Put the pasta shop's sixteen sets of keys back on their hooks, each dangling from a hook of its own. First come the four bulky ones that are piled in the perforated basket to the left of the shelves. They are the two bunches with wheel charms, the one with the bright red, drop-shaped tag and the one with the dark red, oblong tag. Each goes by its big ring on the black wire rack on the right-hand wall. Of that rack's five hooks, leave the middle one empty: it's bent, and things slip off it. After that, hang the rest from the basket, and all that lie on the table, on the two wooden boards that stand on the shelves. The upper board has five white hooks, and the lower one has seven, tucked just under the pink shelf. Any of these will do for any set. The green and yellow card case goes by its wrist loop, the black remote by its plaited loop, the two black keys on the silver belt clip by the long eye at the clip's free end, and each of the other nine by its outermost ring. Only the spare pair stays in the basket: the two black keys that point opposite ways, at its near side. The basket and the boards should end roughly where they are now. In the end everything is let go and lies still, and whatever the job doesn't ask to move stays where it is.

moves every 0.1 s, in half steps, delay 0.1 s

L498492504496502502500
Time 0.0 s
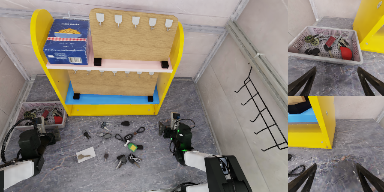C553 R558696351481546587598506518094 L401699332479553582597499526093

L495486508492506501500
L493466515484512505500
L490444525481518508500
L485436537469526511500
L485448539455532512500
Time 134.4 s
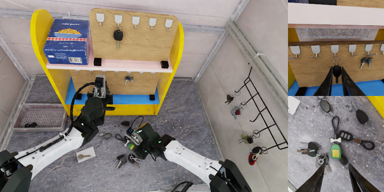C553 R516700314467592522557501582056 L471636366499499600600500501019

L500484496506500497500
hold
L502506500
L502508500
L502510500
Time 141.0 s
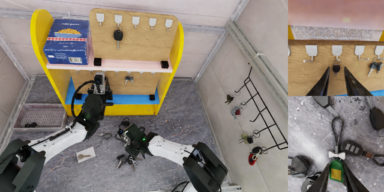C553 R509711318477595522554494584034 L469640374500495600600498500033

hold
hold
R493460507509502511500 L500504476
R485422515518502520500 L500506454
R478380522526502528500 L498516426493504511500
R473358530529504531500 L500516404488508523500
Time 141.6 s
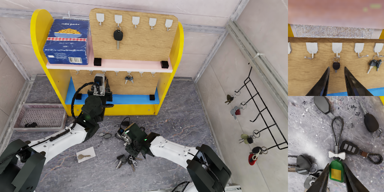C553 R508703319470591528555492583034 L470643370501497600600499499033

R483348539530510529500 L497518413480518542500
R488338549530518525500 L498536434469526562500
R497334556532524525500 L499572440457536577500
R505334559534530525500 L500608436448544586500
R515342558532532525500 L499630420442552585500
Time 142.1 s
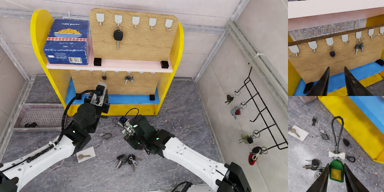C553 R504675326459578546561486578034 L471644357516512598595525481033

R521346556530534525500 L502636406441558583500
R521342558530536529500 L517636393441564577500
R519336556531536531500 L528636386439570573500
R521322554533536533500 L544634383438574567500
R526310552535536535500 L556620382438576563500
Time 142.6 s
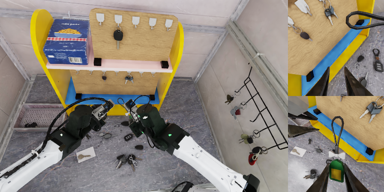C553 R506653334458565563573483566034 L473661344534548581568547443033

R530300551535536539500 L578602384441580555500
R534296547537536541500 L591602381441580553500
R534300545535536541500 L597612378439578553500
R532306547535534541500 L601612374439578553500
R534316547531534541500 L591606371441574551500
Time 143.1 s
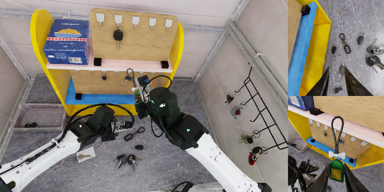C553 R510613343460539583587488548034 L496679326544583536512534407033

R536328543529534541500 L580600368446570549500
R537352539527532540500 L551586372450560544500
R539368536525528538500 L531574378456550540500
R532412545519524532500 L505554398463538533500
R523440558516518525500 L491540417470528527500
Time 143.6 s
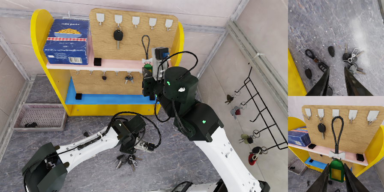C553 R514589350468520593594499533034 L515694309531595500472510404033

R513468557512512521500 L479524440478518522500
R505476553512508519500 L474516456482512519500
R499464532514504519500 L471510463487508515500
R499458516514502519500 L473510468487506513500
R497460510515500517500 L473512468487506513500
